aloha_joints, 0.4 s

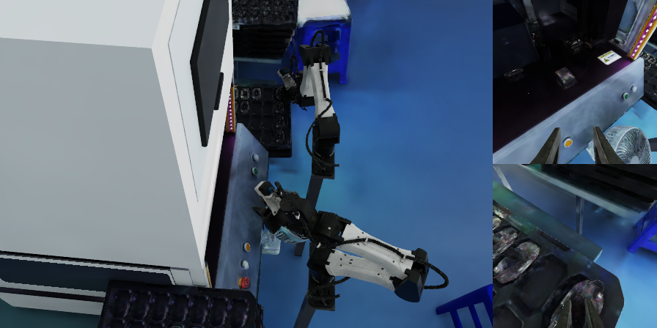R joints -77 156 56 63 -23 -17, 167 -661 -155, 55 -62 -56, -76 -66 -1, 13. L joints -21 28 32 -32 13 7, 208 110 215, 72 -51 -47, -58 -82 0, 32. Camera 186 736 1431, 5 -53 -85, -100 -10 0
[-0.371, 0.491, 0.554, -0.565, 0.219, 0.114, 0.34, -1.347, 2.729, 0.975, 1.098, -0.402, -0.289, 0.14]

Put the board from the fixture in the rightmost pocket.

[-0.371, 0.491, 0.554, -0.565, 0.219, 0.114, 0.35, -1.340, 2.726, 0.983, 1.071, -0.402, -0.286, 0.06]
